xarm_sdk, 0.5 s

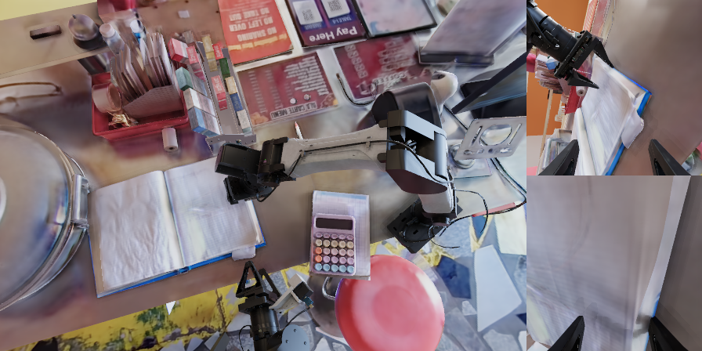R 334 -50 164, 13 35 -93, -31 -87 -38, 60. L 157 31 209, 83 -42 -36, -46 -17 -87, 66. Camera 154 4 910, 24 -18 -95, -62 -79 -1
right.set_servo_cartesian([334.4, -50.4, 164.5, -158.0, -0.4, -19.7])
right.set_gripper_position(539)
left.set_servo_cartesian([156.8, 30.6, 209.3, -112.4, -19.6, -109.1])
left.set_gripper_position(589)

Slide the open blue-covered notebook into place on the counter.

right.set_servo_cartesian([335.3, -47.3, 164.4, -157.3, -0.3, -19.2])
left.set_servo_cartesian([156.8, 30.6, 209.3, -112.3, -19.7, -109.2])
left.set_gripper_position(594)
